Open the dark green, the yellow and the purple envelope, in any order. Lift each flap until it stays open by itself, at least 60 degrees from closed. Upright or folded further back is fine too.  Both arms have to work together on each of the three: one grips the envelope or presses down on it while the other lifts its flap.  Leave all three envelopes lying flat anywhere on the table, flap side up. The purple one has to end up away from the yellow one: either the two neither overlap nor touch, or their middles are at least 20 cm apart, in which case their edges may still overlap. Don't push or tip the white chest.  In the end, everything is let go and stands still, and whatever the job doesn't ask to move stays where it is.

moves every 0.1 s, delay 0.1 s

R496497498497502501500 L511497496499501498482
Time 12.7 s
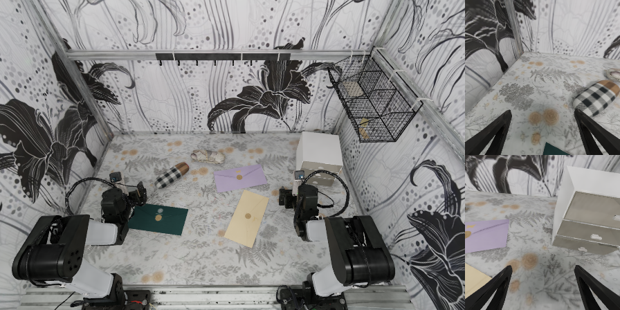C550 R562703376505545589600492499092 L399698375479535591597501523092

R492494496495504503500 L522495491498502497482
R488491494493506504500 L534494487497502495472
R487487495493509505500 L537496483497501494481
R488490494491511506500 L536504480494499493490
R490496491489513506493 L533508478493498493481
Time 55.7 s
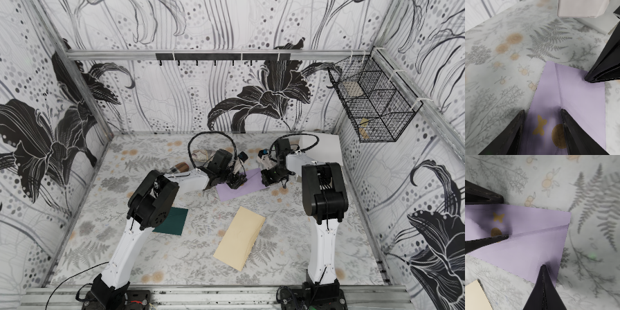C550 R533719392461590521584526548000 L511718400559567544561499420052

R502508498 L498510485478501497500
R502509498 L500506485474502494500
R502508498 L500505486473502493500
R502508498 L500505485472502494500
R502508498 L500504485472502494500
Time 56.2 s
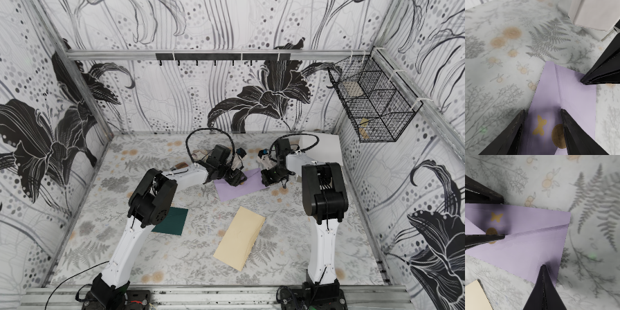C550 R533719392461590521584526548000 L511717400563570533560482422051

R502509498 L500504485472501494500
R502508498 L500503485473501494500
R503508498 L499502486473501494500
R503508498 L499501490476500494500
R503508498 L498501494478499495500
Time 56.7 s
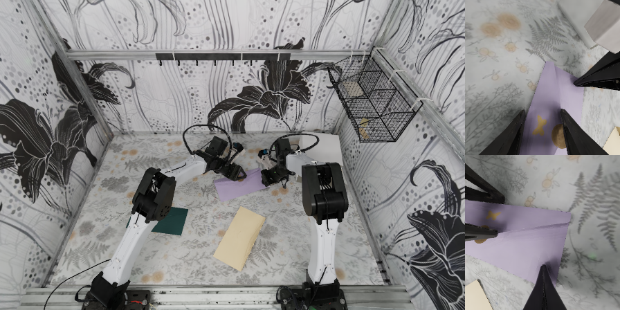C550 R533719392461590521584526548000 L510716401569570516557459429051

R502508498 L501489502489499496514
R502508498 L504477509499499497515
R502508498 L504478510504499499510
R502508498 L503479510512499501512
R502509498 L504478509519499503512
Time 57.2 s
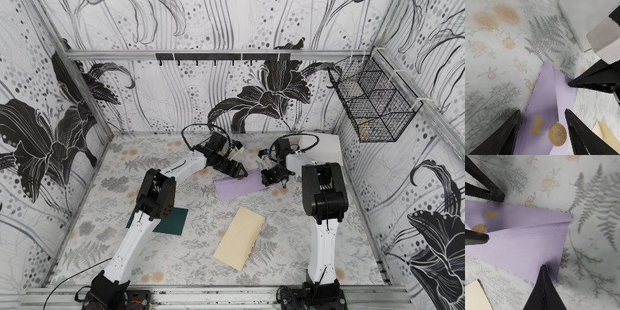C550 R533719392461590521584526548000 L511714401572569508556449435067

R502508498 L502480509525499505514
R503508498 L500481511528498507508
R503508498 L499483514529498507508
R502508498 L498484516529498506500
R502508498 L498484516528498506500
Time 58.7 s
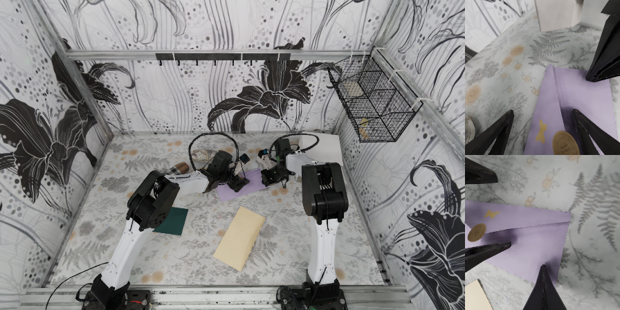C550 R533719392461589521584526548000 L511716403558561554555520419083

R503508498 L481480535515496507492
R503508498 L481479534508496505492
R502508498 L482476533504496503492
R502509498 L487468529503496501492
R502508498 L494461524505498499492
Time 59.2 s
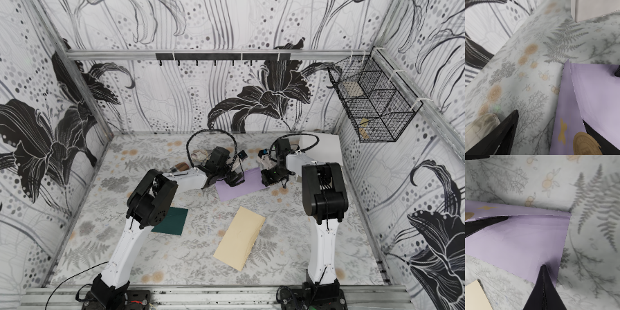C550 R533719392461589521584526548000 L505715409552563557555526421070

R503508498 L501456521507499497495
R503508498 L504454520509499495500
R502508498 L503454520509499495500
R502509498 L503454521510499494500
R503509498 L503452522510499494500
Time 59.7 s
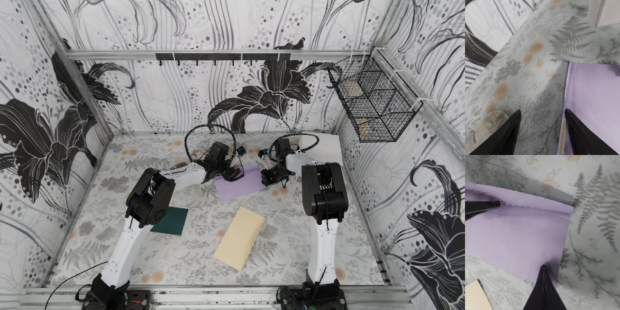C550 R533719392461589521584526548000 L504713411550566556555525421064

R503508498 L503450522511499494500
R502509498 L503449522511499493500
R502508498 L504450521511499493500
R503508498 L503452520511499494500
R503509498 L504453519511500494500
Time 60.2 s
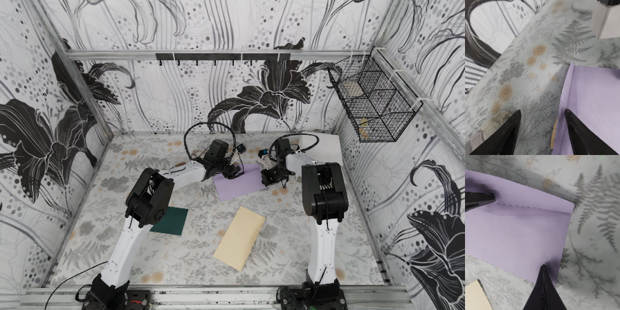C550 R533719392461589521584526548000 L504711412550566556556525421064

R503508498 L504454519511500494500
R502509498 L504455518511500494500
R502508498 L504455518511500493500
R503509498 L504456518511499493500
R503508498 L504459517510500494500
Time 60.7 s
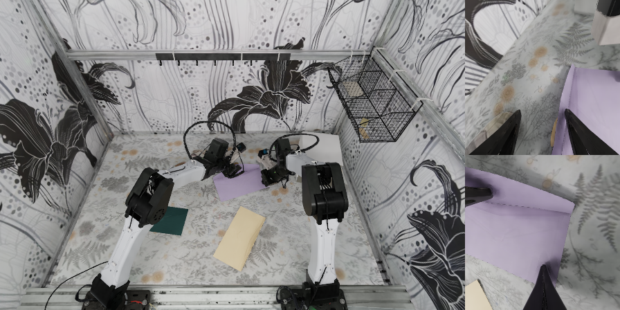C550 R533719392461589521584526548000 L504709413550565557556526421064

R503508498 L504464512509500495500
R502508498 L504472507506500496500
R502508498 L503482502504501498500
R503508498 L502490500
R503509498 L502496499
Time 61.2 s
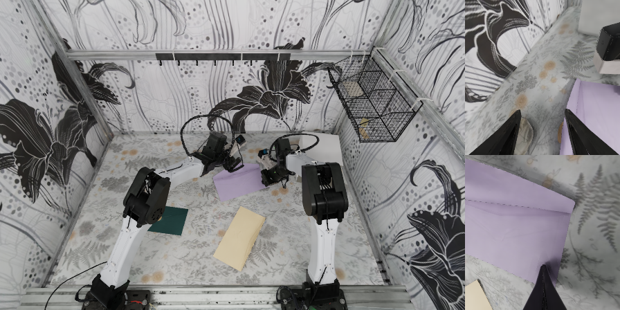C550 R533719392461589521584526548000 L505700417553558562558529424064

R503508498
R502508498 L501501498
R503508498
R503508498
R503508498
R502508498
R502508498
R502509498
R503508498
R503508498
R501494501 L494497495499499500495
R499479504 L488493491498499501495
R498465506 L483490488497499502492
R498464506 L484495491497499502492
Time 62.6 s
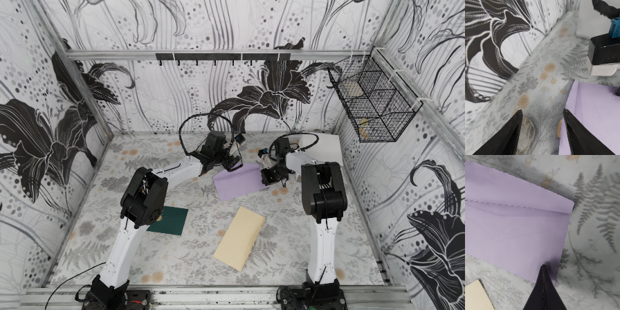C550 R533718393461590519584526547000 L504696416553557563558530424058

R493467501502500499500 L475501487495499503492
R489475495501499500500 L465508481493498504492
R486476493502499500500 L458510477492497505492
R478473493504498501500 L457504477493497505492
R473471493506497502500 L458501477493498504492
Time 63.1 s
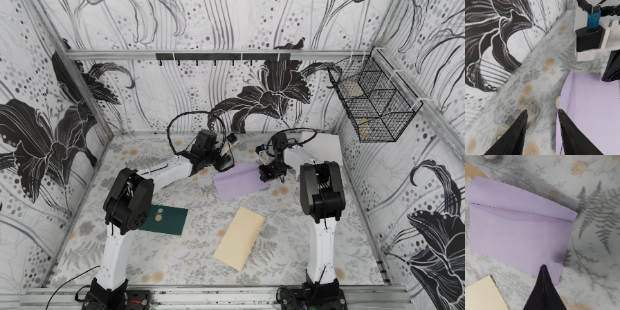C550 R531714393462591517583526549000 L495691409551560561558528424043

R470469492508497502500 L460503476493498504492
R464466493510497503516 L460508475492498503492
R460463495512497504516 L460511474491498503492
R456463496513497504512 L460512474490498502492
R455465496513497504517 L460512474491498501492
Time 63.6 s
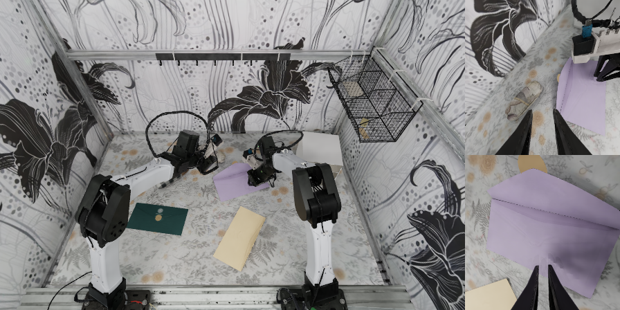C550 R517713387459590516579526556016 L480685400549563560560526424028

R456466496513497505517 L460513473491498501492
R457467496513498505509 L461514472491498501492
R457467497513498506517 L463515473491498500492
R455466497514498506516 L463517472491498499492
R455466497514498506508 L463518472491499498494
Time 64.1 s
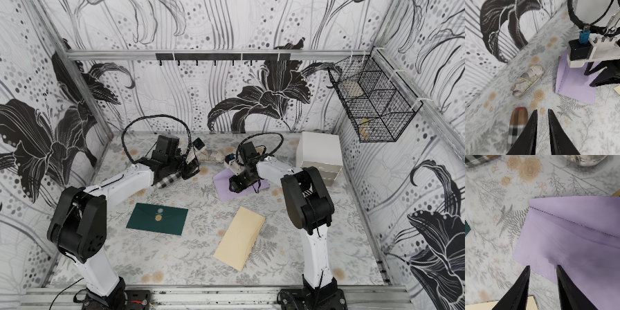C550 R500712382456588518573523565044 L465683391547566558563521425013

R454466497514498506517 L463520472491499498495
R454466497513498507517 L463520472492499497495
R455467498513498507509 L465520471493499497495
R455470498513497507517 L465522470493499496500
R454472498512497507516 L467522472494499496500
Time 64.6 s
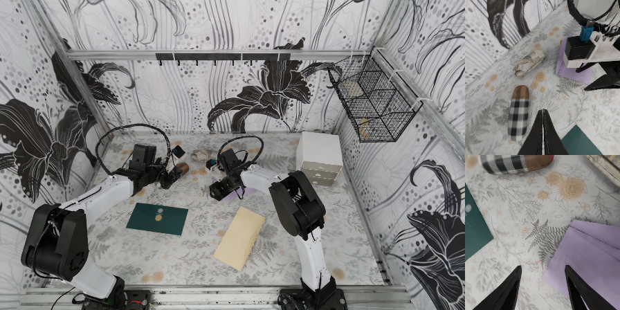C550 R481711375451584522565518574073 L448685380548567557567514427000

R453475498512497507508 L467522473495499496500
R451478499511498507500 L468523473495499495506
R450481500511498507500 L468522473496499495500
R450482500511498508500 L469522474497500495500
R450481500511497508500 L470523474498500495500
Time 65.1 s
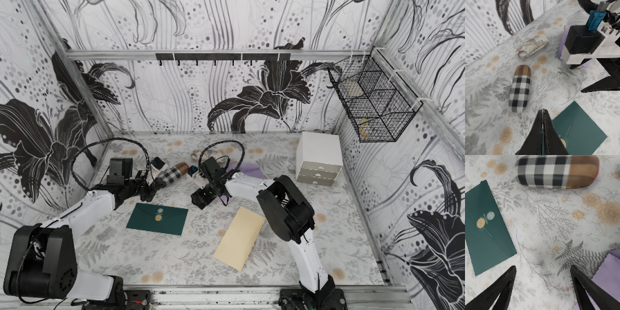C550 R466711370447581524558514580080 L435690372548567557571509430000

R449480500511497508500 L470525474498500494500
R448480500511497508500 L470526472498500494500
R448480499511497509500 L471526473499501494500
R449481498511498509500 L472525472500501494500
R449482498511498509500 L474526472500502494500
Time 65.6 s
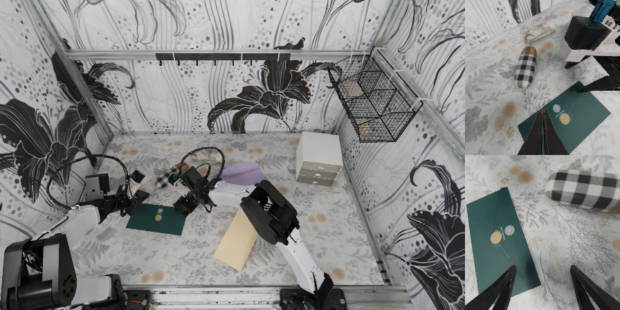C550 R449715365442578525550510586080 L420696362548564560575505434000

R462479502509500508500 L485520479500503495500
R464478503508500508500 L489520480499503495500
R467477504508500508500 L491522480498503494500
R466478504508500508500 L488527478497502493500
R470479503507500507500 L491527479496502493500
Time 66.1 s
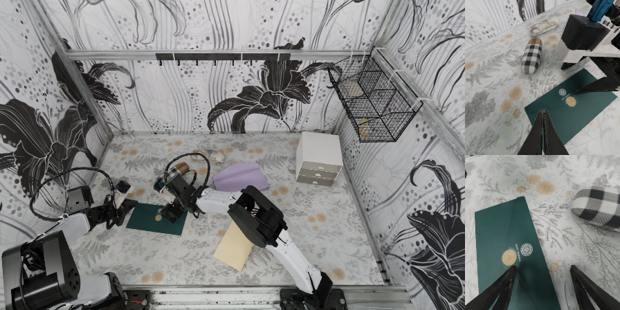C550 R437717362439574527545505589080 L409701357548560564577506436000

R475479502506500507500 L498522482496503494500
R478478503505500507500 L502520484496503494500
R482478505505501507500 L504521485495502493500
R483479505505501506500 L504523484494501493500
R483480504505501506500 L504522485495501493500
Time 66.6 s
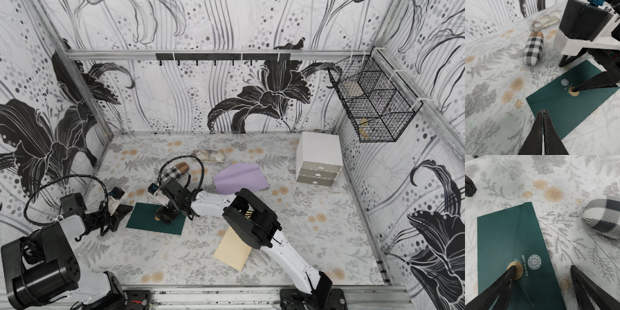C550 R431718361437573527543504590080 L405705354549559564576506436000

R483481503505500506500 L503520487496501494500
R483482502504500506500 L502519488496501494500
R484483502504500505500 L503519488496501494500
R486483503504501505500 L505516488496501493500
R489483503504501504500 L507514489495501493500
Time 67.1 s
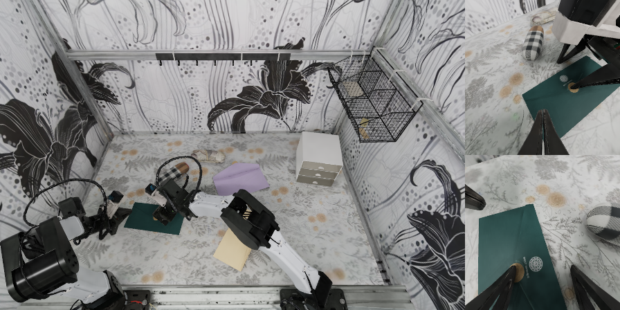C550 R429718361435571528542503590080 L403708353549559564576506436000

R491483502503501504500 L508512489495501493500
R491483502503501504500 L508512489495500493500
R491483502503501504500 L508512490495500493500
R491484502503501504500 L508512490495500493500
R493485503502501503500 L506510491495500494500
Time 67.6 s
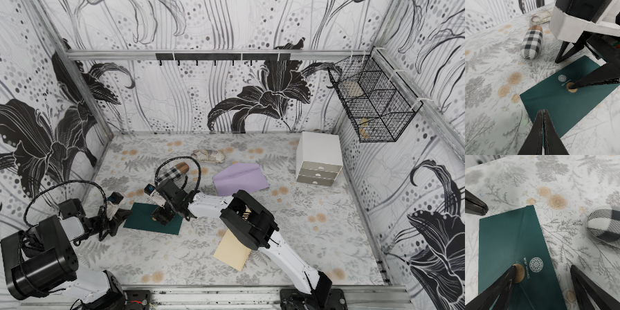C550 R428718361435570529542502590080 L404709352551559563576504435000

R495488504502501503500 L504506494497500496500
R498491504 L503503497
R500495502 L503502497
R501496501 L502501498
R501497501
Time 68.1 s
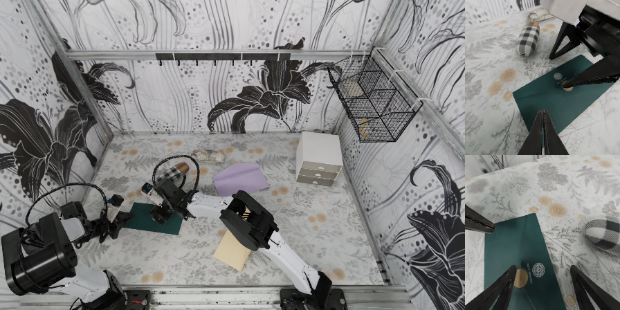C550 R426715361433568530542502591080 L405711350553558562576499435000

R501497501
R501497500
R501497500
R500497500
R501498500
R501498499
R500498499
R500498499
R501498500
R501498500
R501498500
R500498500
R500497500
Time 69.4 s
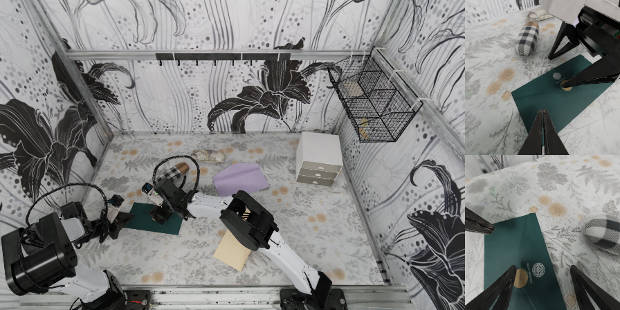C550 R426715361433568530543502590080 L405711350554558561576498435000

R500497500
R492500497 L492509497
R483502494500499500500 L485519493
R484508495 L486523493
R487517495 L491520496
R499536494497499495500 L496513499504502503500
R506547495495500492500 L496512498504502503500
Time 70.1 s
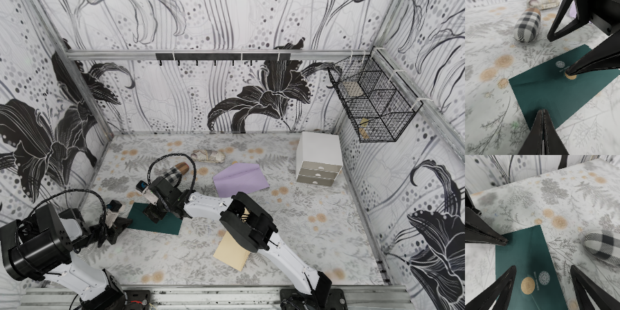C550 R421710360431565531542501591080 L402718348554558561576496435000

R506544496495500492495 L496512496501501503500
R506540497496500493495 L496512496
R505536497496500494492 L496512495498499504500
R505533497496500494492 L496512495497499503500
R504533497496500494492 L496512495496499503500
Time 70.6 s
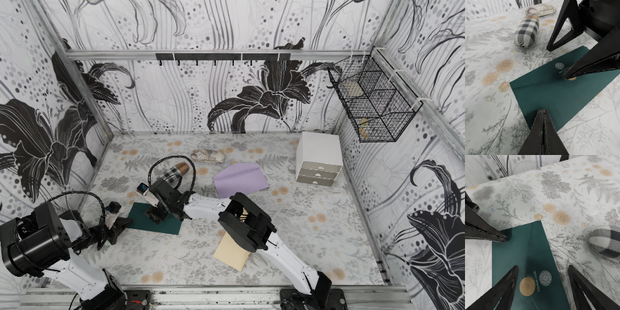C550 R422713360432566531542501591072 L402718348556555562575499434000

R505533497496500494492 L496512495496499503500
R504529498497500495492 L496511495495499503500
R502517499498500497492 L497511495495498503500
R502512499499500497492 L497511495495498503500
R503512499499500497492 L496511495495498503500
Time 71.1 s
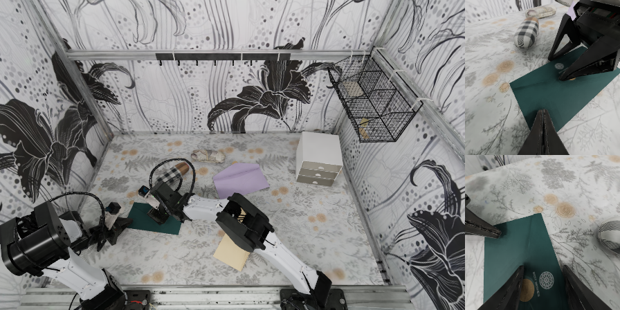C550 R422718360433569529542503591057 L402718348556553563575500434000

R504512498499500497492 L497511495495498503500
R505512497499500497492 L497511495494498503500
R505511497499500497492 L496511495494498503500
R505511497499500497495 L496511495494498503500
R504511497498500497506 L497510495494498503500
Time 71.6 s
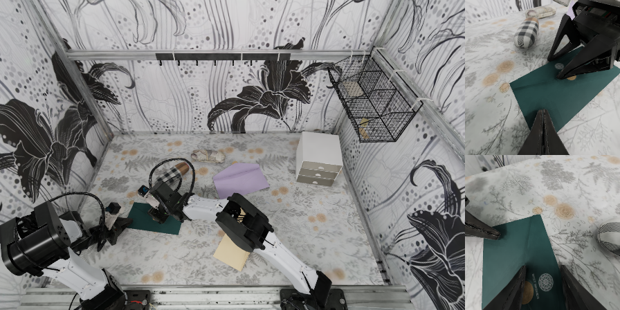C550 R422718360433568529542502591052 L402718348556553563575500433000

R505512493492499498500 L497510495495498503500
R505512489487499498500 L497510495495498503500
R504509491481499500500 L497510495495498503500
R502505490477499501500 L497510495494498503500
R502504489474499502500 L497510495494498503500
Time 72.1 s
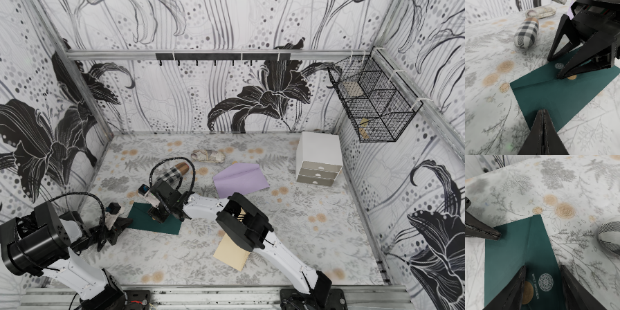C550 R422718360433570526542508590052 L402718348556553563575500433000

R502504489473499502500 L497510495494498503500
R502503489473500502500 L497510495494498503500
R502502489473500502500 L497510495494498503500
R502501489473500501500 L497510495494498503500
R503501491473500501500 L497510495494498503500
